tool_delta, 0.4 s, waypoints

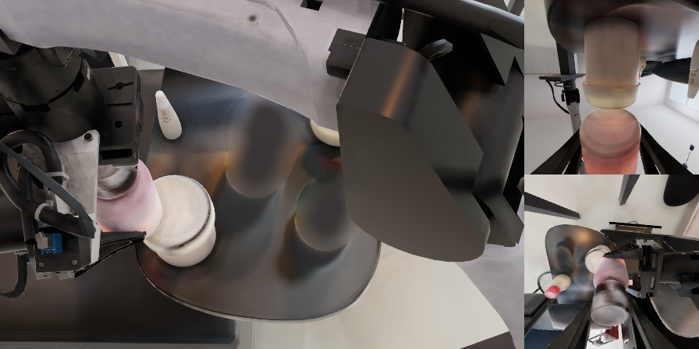R -155 507 242, 2 100 0, -100 2 -6, 43. L -155 602 243, 96 20 21, -22 2 98, 62. Camera 1328, -4 91 41, 100 5 0

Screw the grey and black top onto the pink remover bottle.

R497501507500499501497 L496503500498497501460
